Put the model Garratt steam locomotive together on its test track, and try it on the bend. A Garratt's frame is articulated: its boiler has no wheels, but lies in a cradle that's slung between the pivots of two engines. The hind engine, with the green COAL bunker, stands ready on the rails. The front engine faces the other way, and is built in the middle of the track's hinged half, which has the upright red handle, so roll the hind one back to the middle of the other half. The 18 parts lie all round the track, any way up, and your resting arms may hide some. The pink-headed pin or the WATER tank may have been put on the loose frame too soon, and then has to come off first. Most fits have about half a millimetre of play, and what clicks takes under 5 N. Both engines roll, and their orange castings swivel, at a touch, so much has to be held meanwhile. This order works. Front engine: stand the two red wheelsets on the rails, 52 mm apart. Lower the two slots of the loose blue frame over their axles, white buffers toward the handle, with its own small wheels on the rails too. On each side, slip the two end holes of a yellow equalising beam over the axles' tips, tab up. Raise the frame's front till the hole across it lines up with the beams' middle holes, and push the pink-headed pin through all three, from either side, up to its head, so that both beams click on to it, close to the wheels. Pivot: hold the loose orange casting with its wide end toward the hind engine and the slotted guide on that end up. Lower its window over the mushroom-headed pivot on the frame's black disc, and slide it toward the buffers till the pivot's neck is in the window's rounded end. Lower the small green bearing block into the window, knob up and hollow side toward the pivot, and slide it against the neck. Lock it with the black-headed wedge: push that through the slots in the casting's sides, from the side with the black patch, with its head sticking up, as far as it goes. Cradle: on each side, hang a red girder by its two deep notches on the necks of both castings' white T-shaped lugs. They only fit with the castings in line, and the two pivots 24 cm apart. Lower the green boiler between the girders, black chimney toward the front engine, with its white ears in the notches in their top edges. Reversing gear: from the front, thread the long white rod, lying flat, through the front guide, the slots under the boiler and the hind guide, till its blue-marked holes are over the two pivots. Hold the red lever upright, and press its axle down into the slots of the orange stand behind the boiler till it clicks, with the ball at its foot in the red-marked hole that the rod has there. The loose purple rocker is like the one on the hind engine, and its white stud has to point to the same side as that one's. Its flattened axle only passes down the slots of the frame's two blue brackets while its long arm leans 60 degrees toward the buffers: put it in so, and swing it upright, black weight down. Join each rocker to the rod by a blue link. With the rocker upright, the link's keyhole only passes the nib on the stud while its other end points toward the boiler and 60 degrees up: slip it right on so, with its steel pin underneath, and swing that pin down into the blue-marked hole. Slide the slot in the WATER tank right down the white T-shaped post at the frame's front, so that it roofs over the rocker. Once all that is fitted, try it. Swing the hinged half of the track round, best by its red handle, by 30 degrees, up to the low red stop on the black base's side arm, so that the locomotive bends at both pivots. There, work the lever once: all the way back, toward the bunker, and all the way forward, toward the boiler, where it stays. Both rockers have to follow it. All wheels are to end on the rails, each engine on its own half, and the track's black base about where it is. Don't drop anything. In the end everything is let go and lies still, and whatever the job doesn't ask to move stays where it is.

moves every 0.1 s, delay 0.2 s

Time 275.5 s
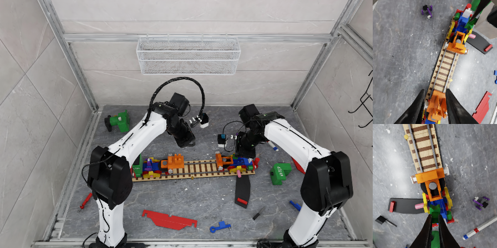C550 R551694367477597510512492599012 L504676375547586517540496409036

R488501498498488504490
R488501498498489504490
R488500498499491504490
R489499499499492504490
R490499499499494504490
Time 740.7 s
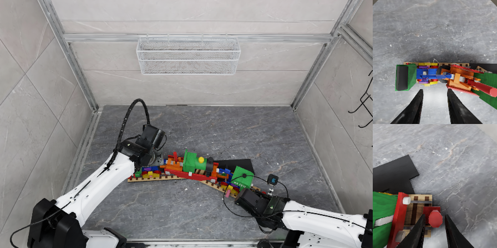C550 R579711332533571562589498455033 L466679355500584554599494510042

R500483489500505500500
R502487491500505499500
R503489493500504499500
R503490496500504499500
R502492498500503499500
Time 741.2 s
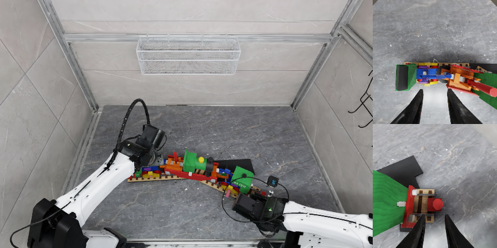C550 R576706328533571562589499455033 L466679355500584554599494510042

R501493499
R501493500
R500493501
R500493501
R500495501
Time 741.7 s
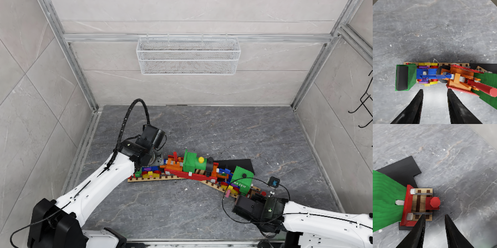C550 R577705327534571561588498453033 L466679355500584554599494510042

R501498500
hold
hold
hold
hold
